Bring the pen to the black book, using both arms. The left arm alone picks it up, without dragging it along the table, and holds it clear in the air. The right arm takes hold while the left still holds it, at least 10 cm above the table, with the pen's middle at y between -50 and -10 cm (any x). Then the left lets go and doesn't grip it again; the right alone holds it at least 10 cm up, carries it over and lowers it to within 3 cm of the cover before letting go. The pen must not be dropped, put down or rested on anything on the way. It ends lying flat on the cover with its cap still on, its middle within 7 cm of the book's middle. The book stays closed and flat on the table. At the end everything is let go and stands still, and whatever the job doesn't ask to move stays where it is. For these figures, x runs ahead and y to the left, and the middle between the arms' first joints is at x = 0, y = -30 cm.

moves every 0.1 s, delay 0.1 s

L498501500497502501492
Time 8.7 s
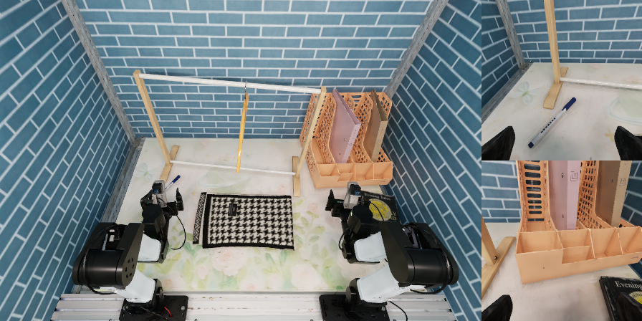C549 R601690376518520596598491484092 L432690376487516598599503513092

L495502500494504501492
L491503502487509502489
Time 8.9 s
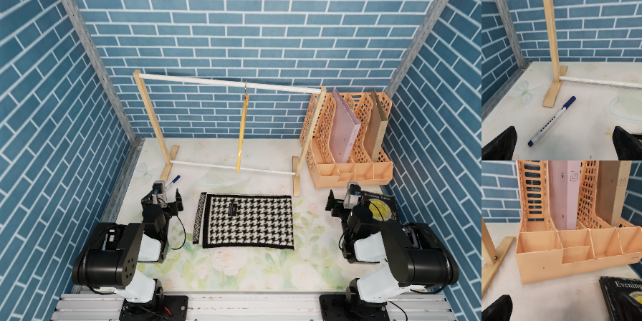C549 R601690376518520596598491484092 L432691376488518598599504512087

L486502505482513504493
L487506507476517504489
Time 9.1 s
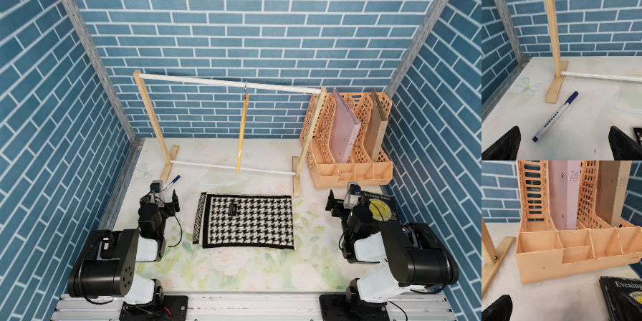C549 R601690376518520596598491484092 L429691376489523597599505510080

L491517505471521504492
L496528501467523504488
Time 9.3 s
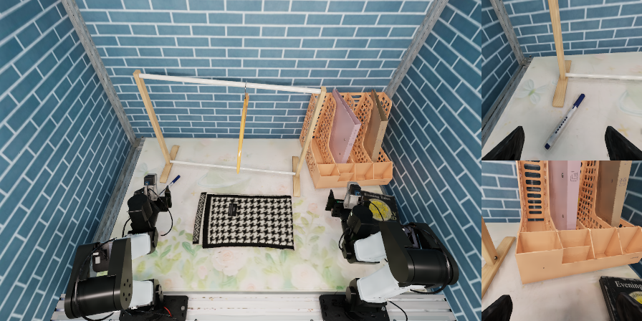C549 R601690376518520596598491484092 L424688379493530595600508505073

L499531499466523503492
L500531499466523503489
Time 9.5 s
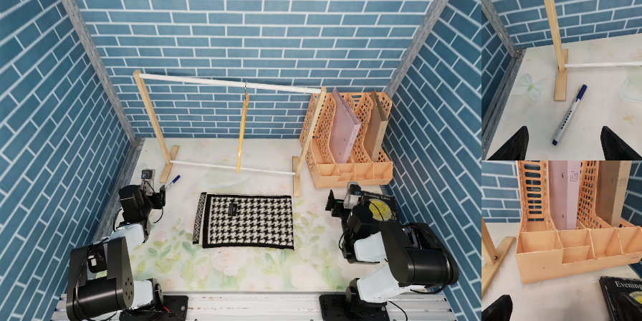C549 R601690376518520596598491484092 L422690380500543590599511495065

L500530499466523503492
L499528498466522503488
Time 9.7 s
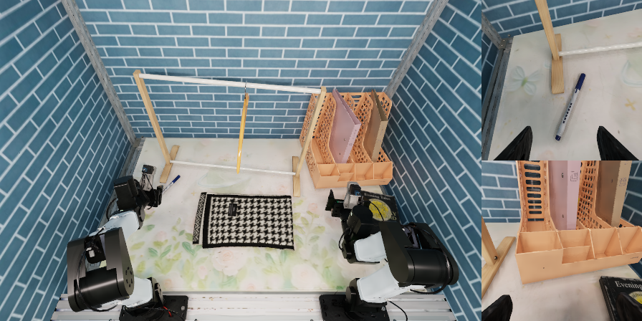C549 R601690376518520596598491484092 L420693383507556582598512484058

L499526497467522503492
L500524496468521502489
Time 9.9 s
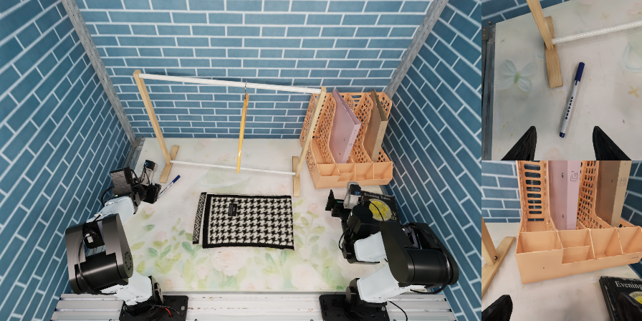C549 R601690376518520596598491484092 L418696385512568572596511473051

L500523494469519502493
L502520492473516501500
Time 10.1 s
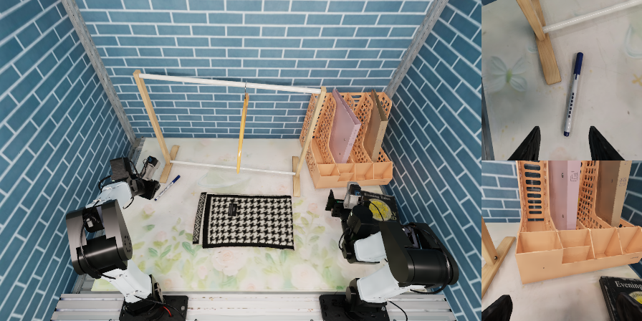C549 R601690376518520596598491484092 L417699388517578560592509463044

L502517490476514501500
L503513487481511500500
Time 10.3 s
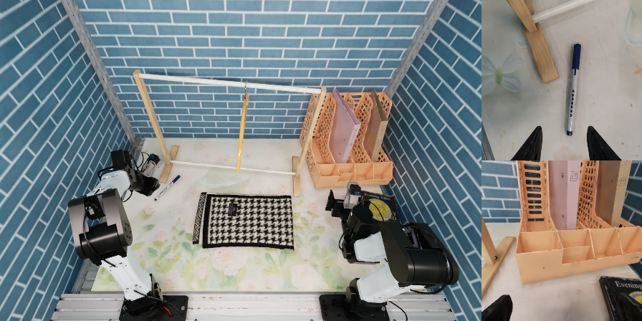C549 R601690376518520596598491484092 L416701389520585550589505455042

L502509488485508500500
L503506488490505500500
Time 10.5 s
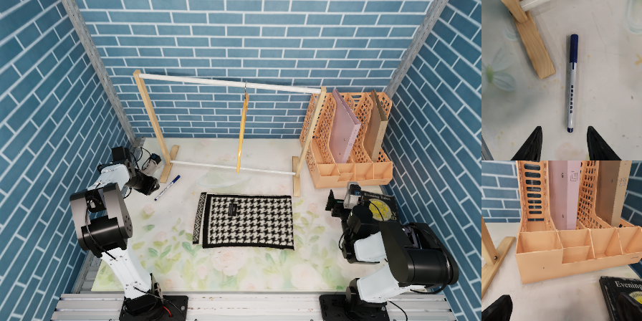C549 R601690376518520596598491484092 L416703389521588542587502451042

L503503491493503500500
L503502493496502500500
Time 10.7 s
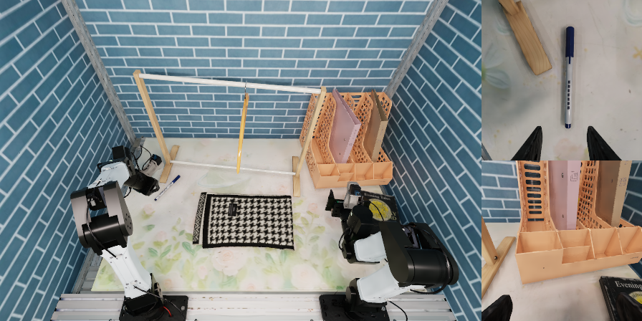C549 R601690376518520596598491484092 L416703387522590538586500449042

L503501496497502499500
L503500498
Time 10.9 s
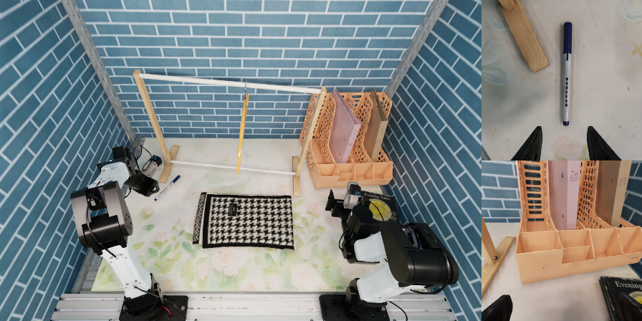C549 R601690376518520596598491484092 L416704387522591536586500449042

L503500498
L502500498
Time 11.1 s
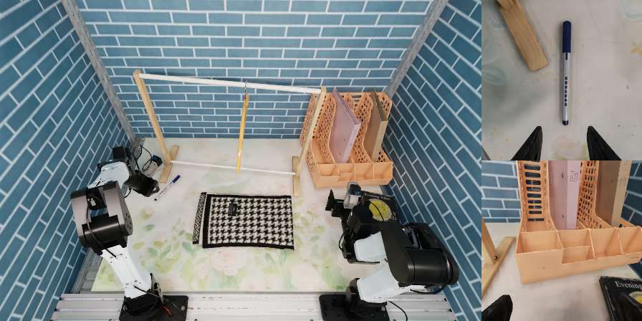C549 R601690376518520596598491484092 L416704386522591536586499449042

L502500499
L502500499
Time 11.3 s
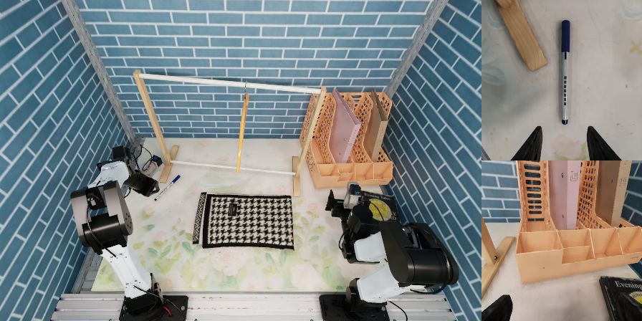C549 R601690376518520596598491484092 L416704386522591535585499448042

hold
hold
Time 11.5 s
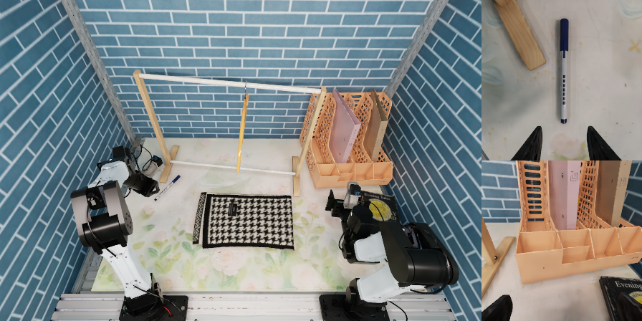C549 R601690376518520596598491484092 L417704386523591534585498448042

hold
hold
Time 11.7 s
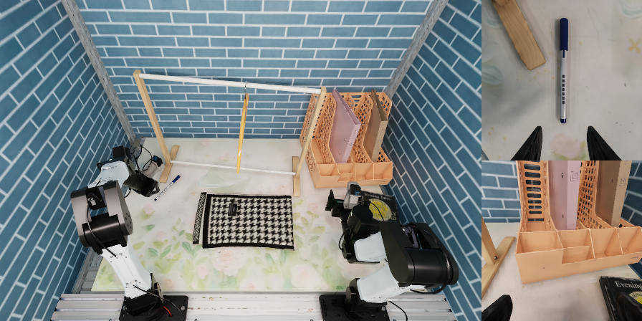C549 R601690376518520596598491484092 L417704386523591534585498448042

hold
L502505504
L503510506
L506523510
L507533514501501500500
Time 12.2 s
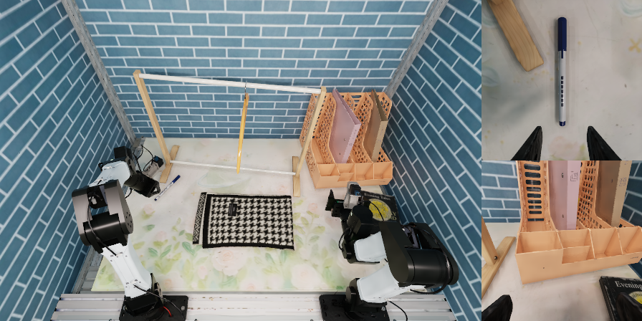C549 R601690376518520596598491484092 L417706386523591533585497447042

L506536513
L505536509
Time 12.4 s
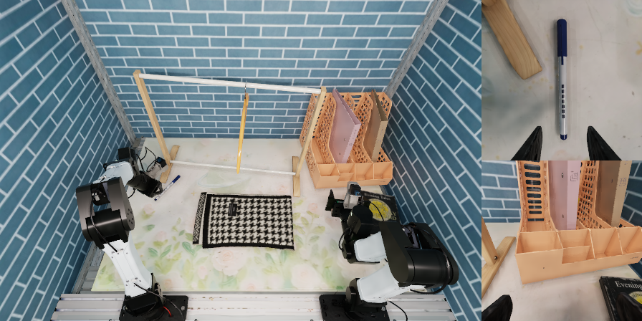C549 R601690376518520596598491484092 L419710389524591533584498446042

L502526505
L500517504502498501500
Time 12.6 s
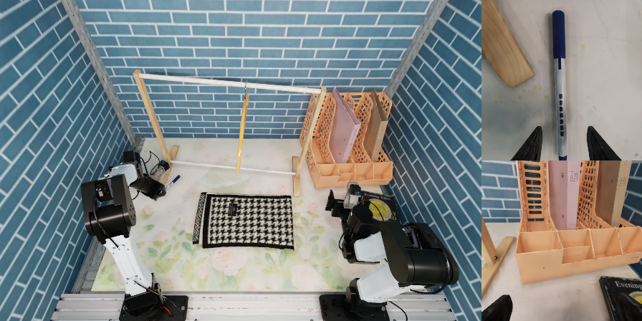C549 R601690376518520596598491484092 L420716390524592532583497445042

L499509503502498501500
L499506501
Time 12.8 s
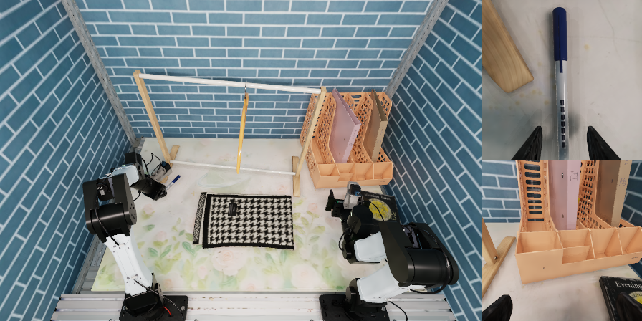C549 R601690376518520596598491484092 L420717391524591533583498445042

L499506499
L499507497
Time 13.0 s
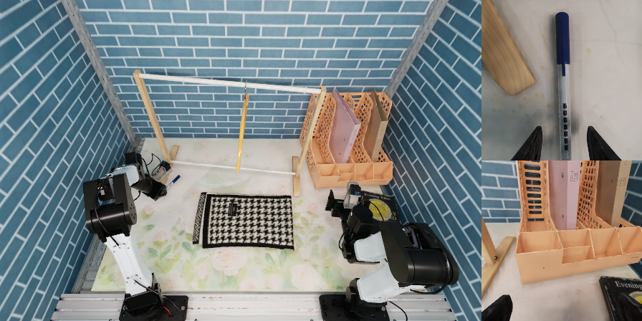C549 R601690376518520596598491484092 L420717391524591534583499445042

L499507496
L499506496
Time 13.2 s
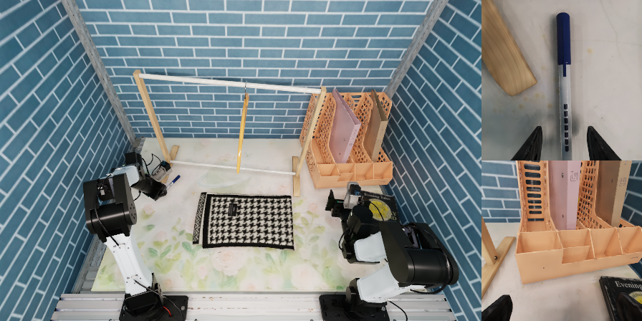C549 R601690376518520596598491484092 L420718391524591534584499445042

L499504498
L498502499
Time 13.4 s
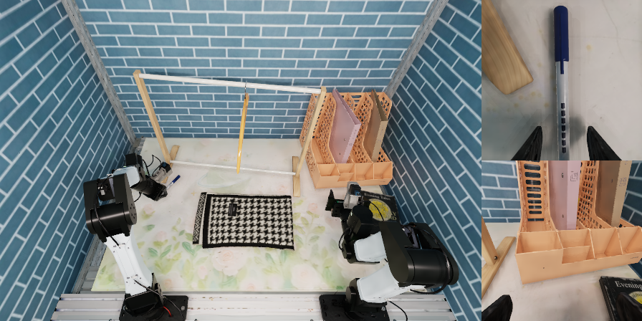C549 R601690376518520596598491484092 L420719391524591534584498446042

L498501500
hold
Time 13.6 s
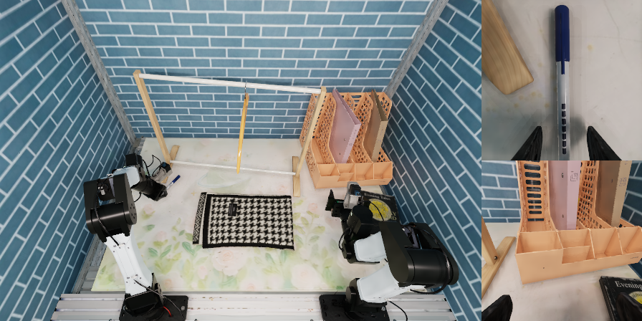C549 R601690376518520596598491484092 L420719391524591534584498446042

hold
hold
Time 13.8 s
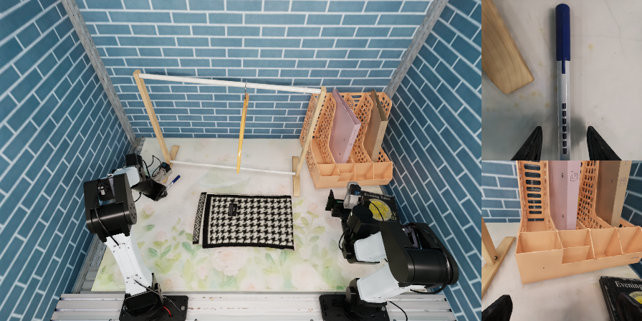C549 R601690376518520596598491484092 L420719391523591534584498446042

L500500499500500500460
L500500499500500500460
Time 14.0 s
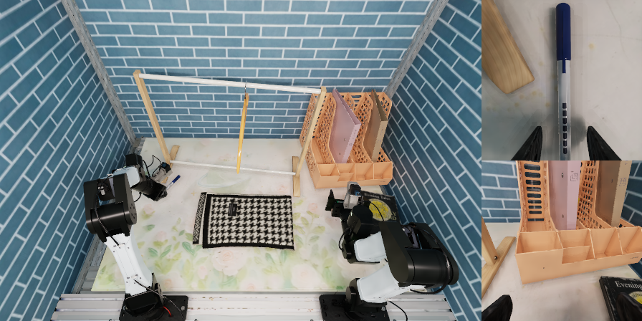C549 R601690376518520596598491484092 L420719391523591534584499446031

L500500499500500500480
L500500499500500500492
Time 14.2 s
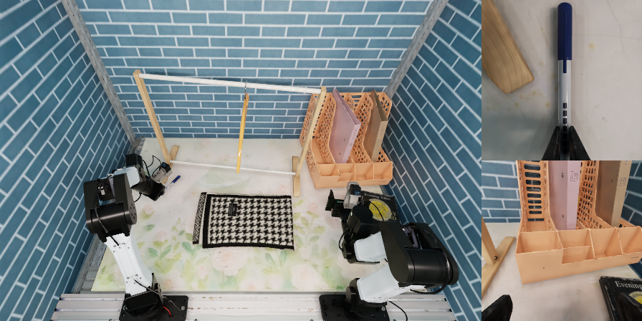C549 R601690376518520596598491484092 L420719391523591534584499446009

L500500499500500500492
L500500499500500500492
R496499497498499502495 L500491498
R492497494495497504495 L500482498
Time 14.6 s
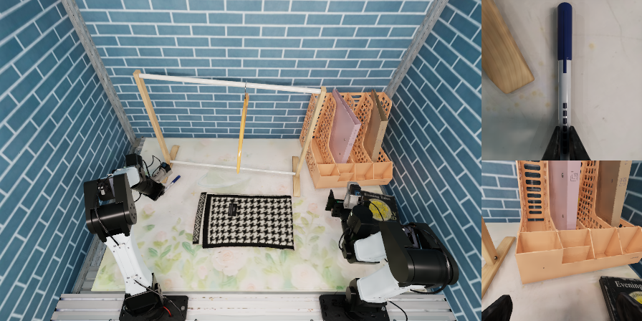C549 R601690376518520596598491484091 L420719391523591534584499446009

R481493487489494508492 L502460488
R472492481484490513495 L504438479500499499492
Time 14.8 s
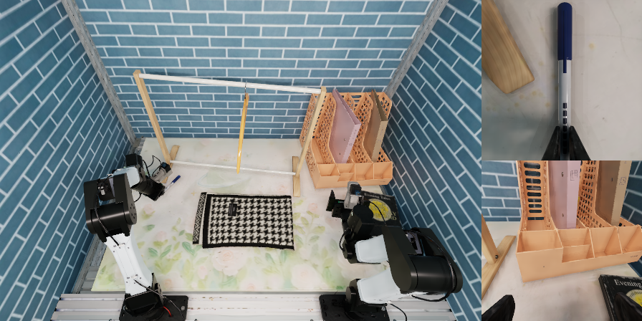C549 R600688375517521596598492484087 L420719390523591533584498446009

R463497478477487517493 L511423468500496494492
R460509475470486518495 L518420461500493489492
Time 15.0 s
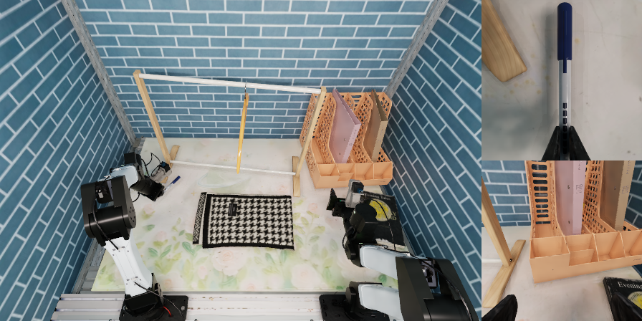C549 R596682373511522597599497489082 L421712386524592532584497447009

R458520472465486519492 L530433451497491484492
R457524468464485519494 L539448443494490480492
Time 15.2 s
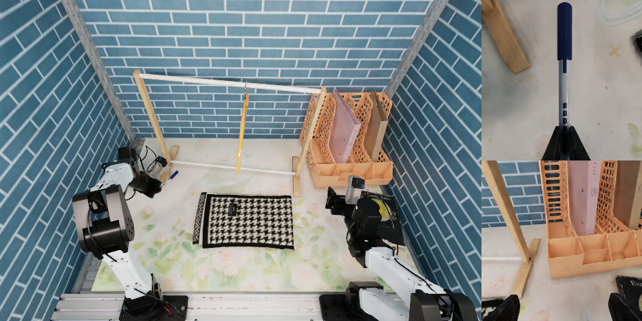C549 R591678371502531595600505496078 L423699382525590535586495449009

R456521467465486519492 L551463439492490477492
R455514467467486519495 L558468442493489476492
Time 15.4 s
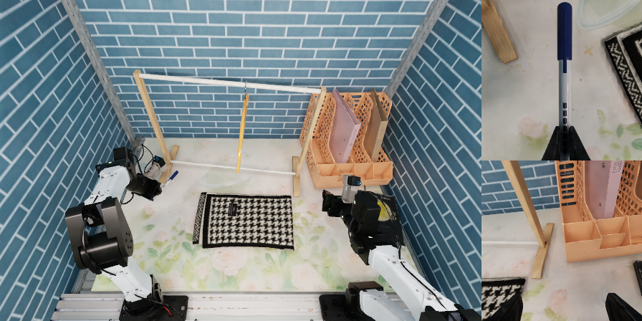C549 R584680368492545589599513502073 L428693373530589534588487454009

R454507469469486519492 L565472448494489476492
R455503470471486519495 L570473453495489477492
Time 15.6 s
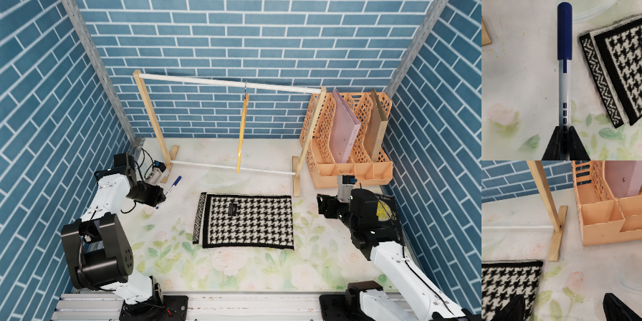C549 R578680364481555581597522507068 L436690364537587532589477460009

R454503471471487519492 L572477459495489477492
R453502471472486519495 L572481464495487477492
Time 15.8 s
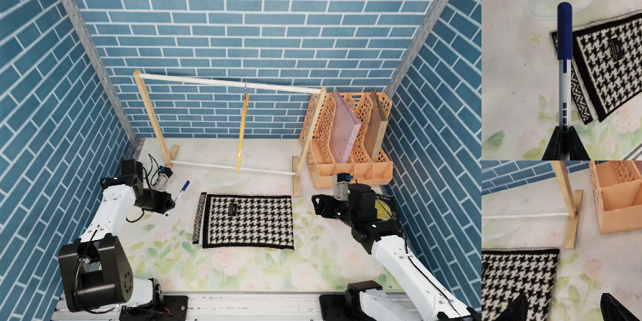C549 R571680361471563572594532510064 L447687356544584531587468464009

R452499472472486519492 L572484471495486477492
R453496473473487519495 L572484477496485477491
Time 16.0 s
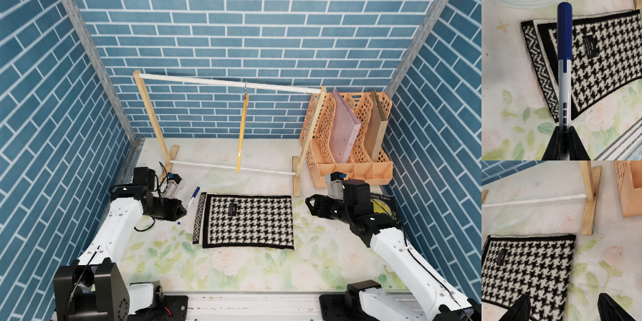C549 R564680358461568562590541512059 L458686348550581529585458469009

R452494475474487520492 L572484484497484476492
R451493475474487520495 L572484490497482476492
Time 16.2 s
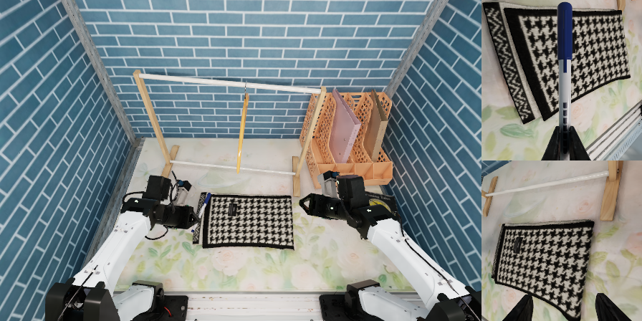C549 R558680356451571550586550512055 L470687342557578528582449474009

R451493477474486520492 L572484497498481477492
R451491478475486520495 L572483503498479477491
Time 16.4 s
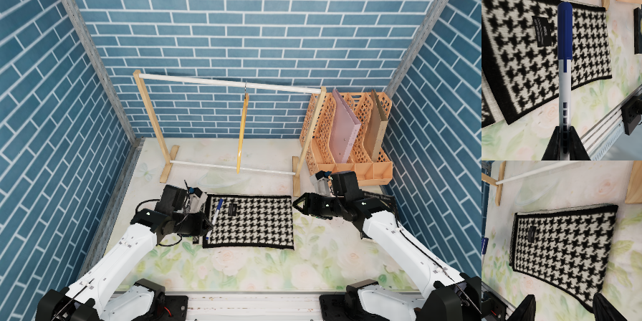C549 R551679354442572538580559510050 L482688337562574526578441480009

R452489479476487520492 L571480510500479477492
R454488480477487519495 L570479515500478477491
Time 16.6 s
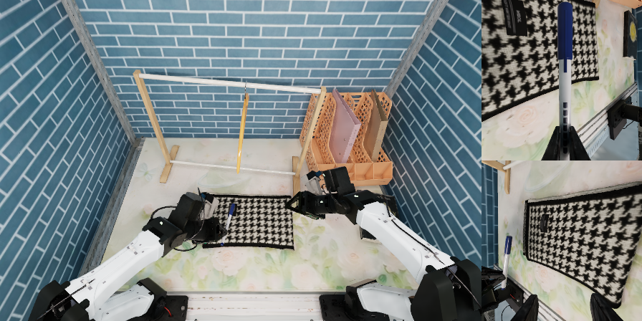C549 R544679352434570526574567508046 L494688333566570526575435486009

R460488483479489517500 L561478519501479478492
R466488485482490515500 L552476520502481480492
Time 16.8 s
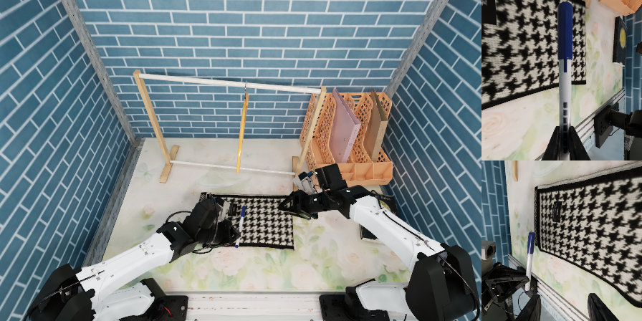C549 R537679350427567515568573505042 L505689332569566528571430493009

R475489487486492512500 L537474520504485482492
R481489489490494509500 L527474518505488485492
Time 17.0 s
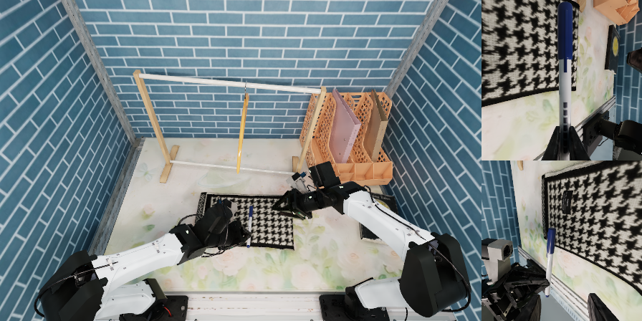C549 R532679349423563507563577501042 L512690333571563532567426499009

R488490492493496507500 L517474515506492488492
R492491493496497505500 L511476512506494491492
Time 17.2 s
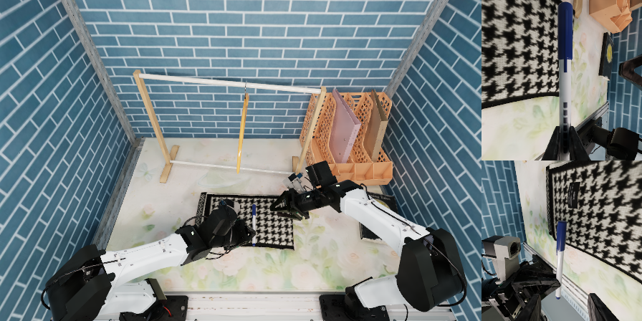C549 R530678348421561502561579499042 L515689334572560536563423503009

R494492495497498504500 L508479510505496493492
R495493496498498503500 L507482508505498495492
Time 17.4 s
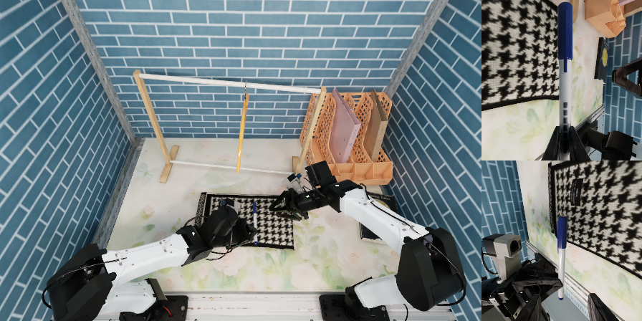C549 R530678347420560501560580499042 L516688335572558538562421504009

R495493496498498503500 L506483507505499495492
R495493496498498503500 L506483506505499495492
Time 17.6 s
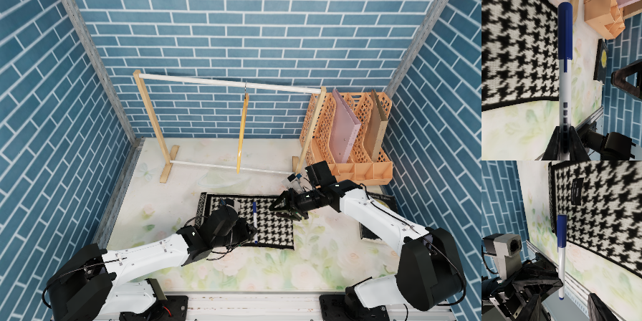C549 R530678347420559501559580498042 L516688335572558538561421504009

R496494497499498502500 L506484506504499496492
R497496498 L505487504503500497492
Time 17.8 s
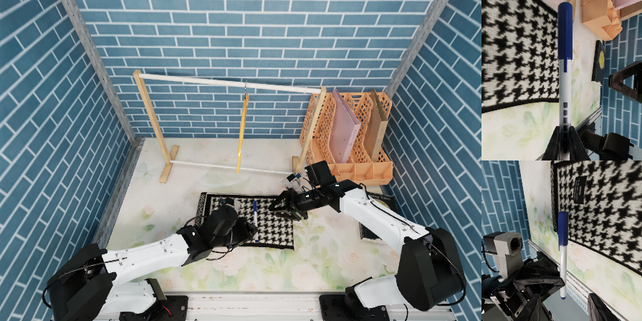C549 R529677347419558500558581498042 L516687336573556540560420503009

R499499498 L504489503503500497492
R500501498 L502492502
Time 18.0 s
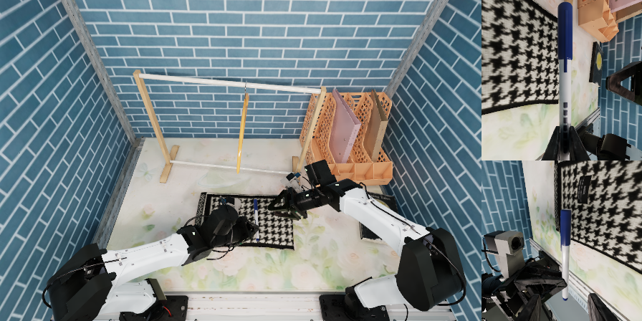C549 R528676347418557500557582499042 L517685337573555541559419502009

R501502499 L501496500
L500498500
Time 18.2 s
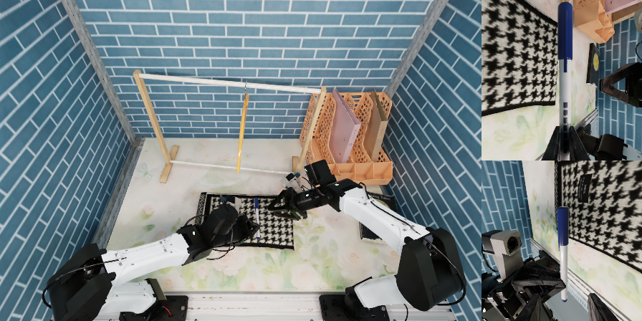C549 R528676346418557499557582499042 L518684337574553541558418502009

hold
hold
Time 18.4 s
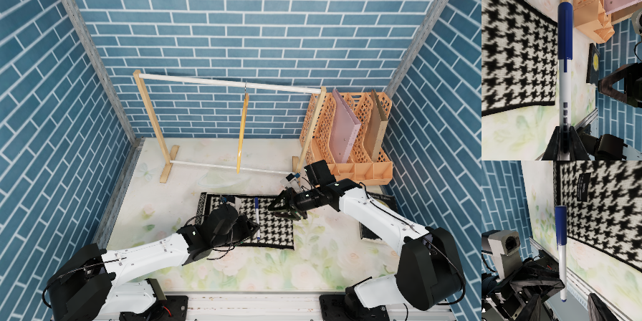C549 R528676346418558499558582498042 L518684337574553541558418501009

hold
hold
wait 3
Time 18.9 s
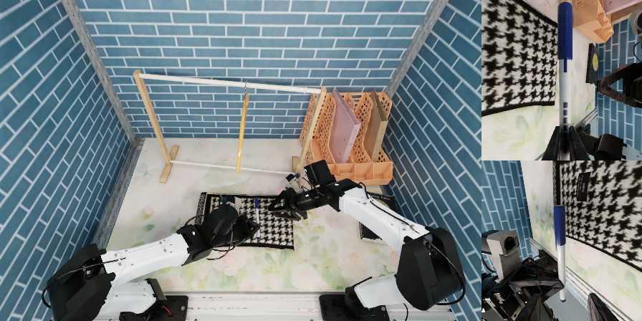C549 R528676346418558499558582498042 L518684337574553541558418501009

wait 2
R496502500
R491505499
R480512499501499500500
